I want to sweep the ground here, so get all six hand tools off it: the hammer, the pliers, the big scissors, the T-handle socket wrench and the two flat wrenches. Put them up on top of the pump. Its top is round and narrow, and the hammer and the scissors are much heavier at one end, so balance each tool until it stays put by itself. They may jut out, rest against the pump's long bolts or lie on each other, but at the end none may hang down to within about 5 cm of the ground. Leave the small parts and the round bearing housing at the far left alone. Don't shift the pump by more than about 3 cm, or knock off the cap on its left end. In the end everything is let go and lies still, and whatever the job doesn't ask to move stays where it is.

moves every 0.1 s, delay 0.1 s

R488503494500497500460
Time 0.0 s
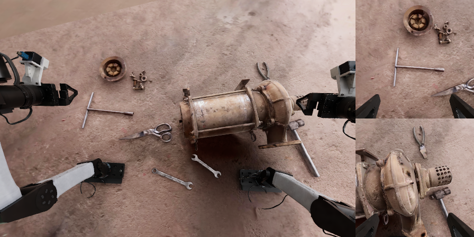C575 R609617293502588547600501495095 L395616304501589546600501495095

R476507488500494499460
R465510481500491499479
R463508477501491499500
R464507478502492500500
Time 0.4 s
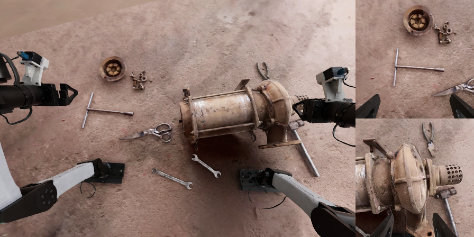C575 R601620289498589546600500505055 L395616304501589546600501495095

R478505486502497500500
R479507486501497500500
R476509485501496500500
R468513480501492500500
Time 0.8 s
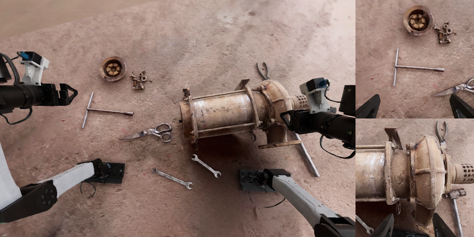C575 R591622284494588547599499514055 L395616304501589546600501495095

R467513478501492500500
R469514479502493500500
R470515480502493501500
R471517481502494501500
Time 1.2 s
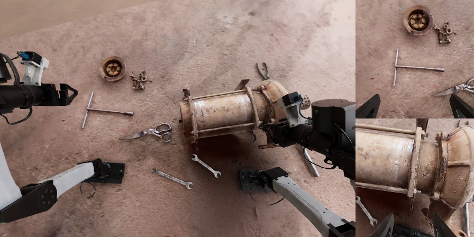C575 R577628275486588545595499531055 L395616304501589546600501495095

R471518482503494501500
R471519483503494501500
R472520485503494502500
R474521487503495502500
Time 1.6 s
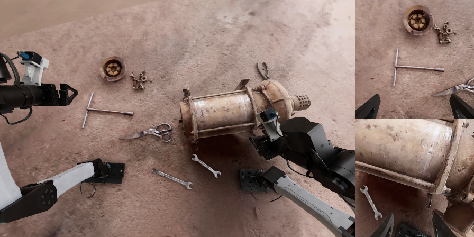C575 R567635268480588543590499543055 L395616304501589546600501495095

R473522488503495502500
R473524488503495503500
R473525489503495503500
R474525490504495503500
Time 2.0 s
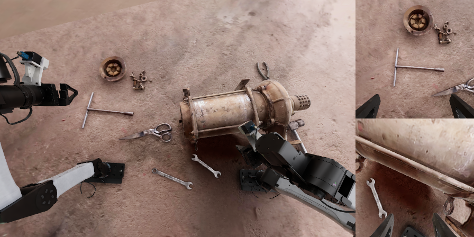C575 R558644261475588540584499554055 L395616304501589546600501495095

R473525490504495504500
R473526490504495504500
R473526489504495504500
R480515495504498504500
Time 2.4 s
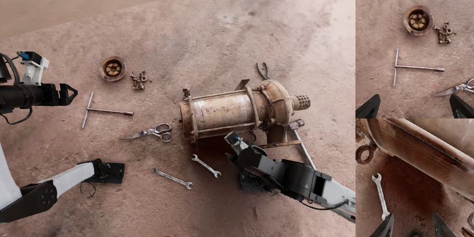C575 R549656255470588537577499564055 L395616304501589546600501495095

R480516494504498504500
R479519492504497505500
R477527486504494504500
R476530484504493504500
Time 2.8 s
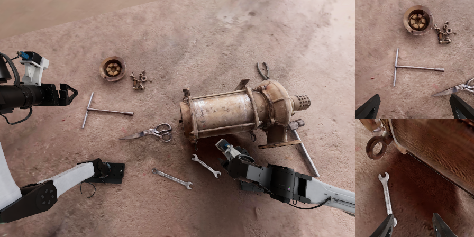C575 R543664250466587536572499570055 L395616304501589546600501495095

R474527485504494506500
R474524486504495506500
R479514492504497507500
R482511493504498507500
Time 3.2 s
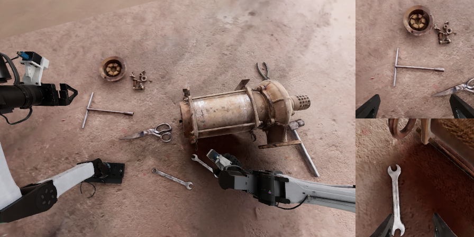C575 R538673244462586534565498576055 L395616304501589546600501495095

R484508494504499506500
R486511493503498504500
R489510495503499503500
R491507497503500504500
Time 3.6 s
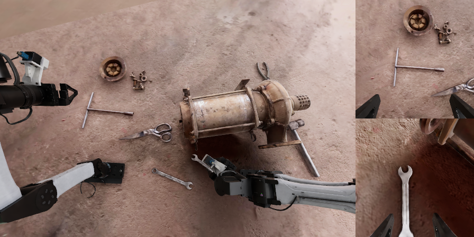C575 R534677241458584533561499579055 L395616304501589546600501495095

R493505498502500503500
R494505498502500503500
R495506499
R496507498502500502500
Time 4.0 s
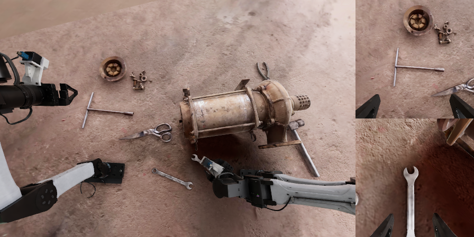C575 R531680239455583533559500581055 L395616304501589546600501495095

R496506498
R497503500
R498501501
R500500503
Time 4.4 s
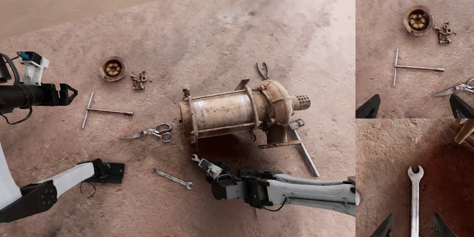C575 R530681238454583533558500581055 L395616304501589546600501495095

R501500503
R502501502
R502501503
R502501503
R502501503
R502501503
R502501503
R502501502
